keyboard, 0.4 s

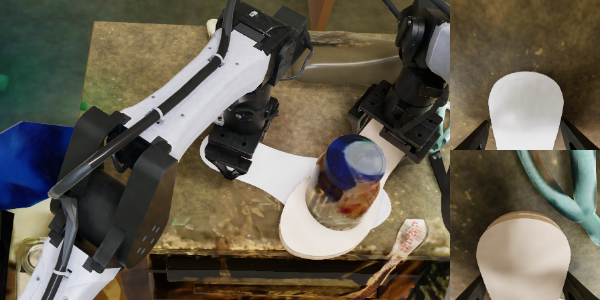R 281 706 440, 0 100 2, 77 2 -64, 75. L 65 708 419, 0 100 -1, 39 1 92, 75. Camera 723, 5 86 51, 100 -6 0

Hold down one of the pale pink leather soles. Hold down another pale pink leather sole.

R> x12 L> w1 x11
